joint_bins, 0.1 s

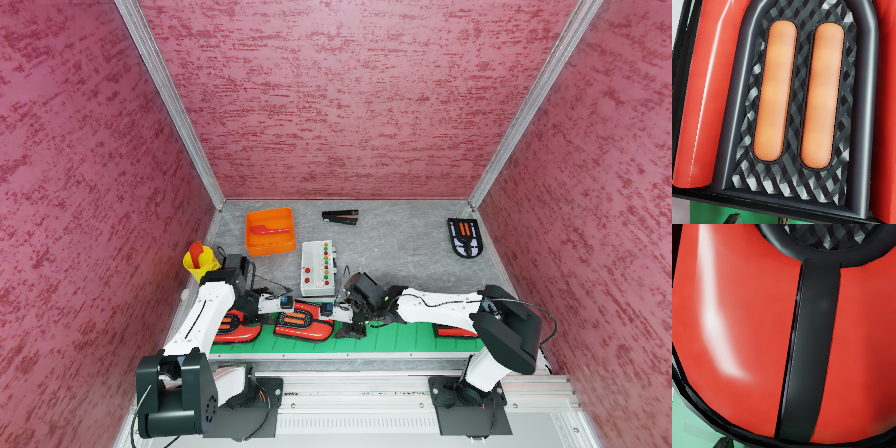R joints 56 96 53 -15 -23 -28, 160 52 66, -7 61 -79, 100 2 -6, 50. L joints 3 69 45 -64 26 94, 184 242 101, 5 -43 -90, -100 0 -5, 40. Camera -120 67 892, 64 -1 -77, -1 -100 1

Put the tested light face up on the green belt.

128 129 127 127 129 128 137 128 128 128 128 125 127 111
